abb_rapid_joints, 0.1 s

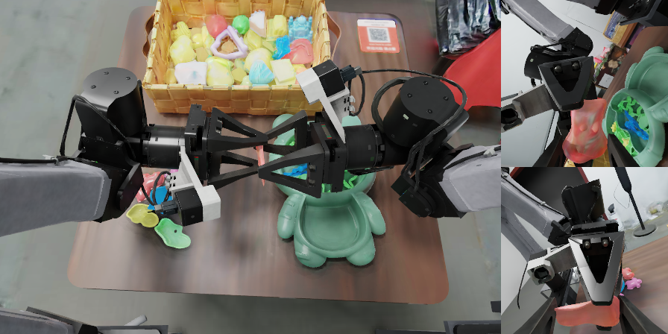R joints 38 108 40 66 -57 29, 238 60 163, -8 100 -1, 86 7 -51, 60. L joints -16 93 29 49 76 84, 246 72 152, -6 -100 -8, -38 10 -92, 44. Camera 39 81 573, 41 0 -91, -1 -100 0
T_ROB_R: MoveAbsJ [38.1,107.9,40.2,66.5,-57.0,28.6], vmax, fine, tool0;
T_ROB_R: g_MoveTo 60.5;
T_ROB_L: MoveAbsJ [-16.1,93.5,28.6,48.9,76.3,83.9], vmax, fine, tool0;
T_ROB_L: g_MoveTo 43.9;

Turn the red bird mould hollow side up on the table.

T_ROB_R: MoveAbsJ [38.0,107.5,40.1,65.5,-57.0,28.3], vmax, fine, tool0;
T_ROB_R: g_MoveTo 57.1;
T_ROB_L: MoveAbsJ [-16.0,93.5,28.4,51.6,76.0,82.6], vmax, fine, tool0;
T_ROB_L: g_MoveTo 54.9;
